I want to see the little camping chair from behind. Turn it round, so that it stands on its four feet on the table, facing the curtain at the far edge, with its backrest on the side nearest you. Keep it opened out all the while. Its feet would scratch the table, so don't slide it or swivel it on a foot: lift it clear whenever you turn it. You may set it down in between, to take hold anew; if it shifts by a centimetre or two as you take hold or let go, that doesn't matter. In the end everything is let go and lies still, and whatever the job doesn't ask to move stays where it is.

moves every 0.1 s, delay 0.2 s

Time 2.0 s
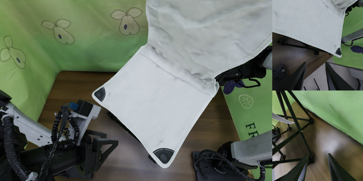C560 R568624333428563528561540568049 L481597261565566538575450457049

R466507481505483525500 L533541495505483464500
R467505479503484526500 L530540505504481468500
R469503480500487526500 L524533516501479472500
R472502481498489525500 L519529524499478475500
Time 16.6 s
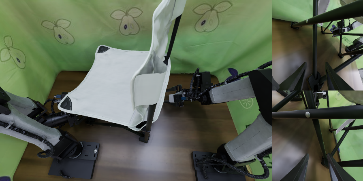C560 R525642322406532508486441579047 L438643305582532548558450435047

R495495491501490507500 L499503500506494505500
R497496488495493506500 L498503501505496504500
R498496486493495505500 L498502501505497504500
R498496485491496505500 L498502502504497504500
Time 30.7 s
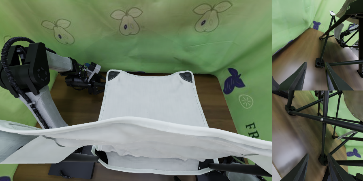C560 R526637235464537586555435552048 L463634333597522500507470405047

hold
hold
hold
hold
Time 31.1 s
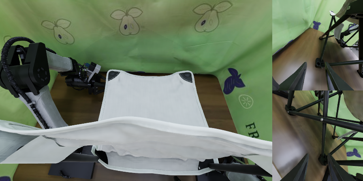C560 R526637235464537586555435552048 L464634333597522500507470405047

hold
hold
hold
hold
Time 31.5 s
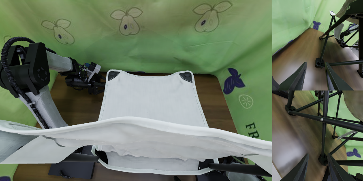C560 R526637235464537586555435552048 L464634333597522500507470405047

hold
hold
hold
hold
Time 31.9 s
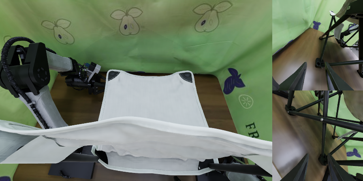C560 R526637235464537586555435552048 L464634333597522500507470405047

done
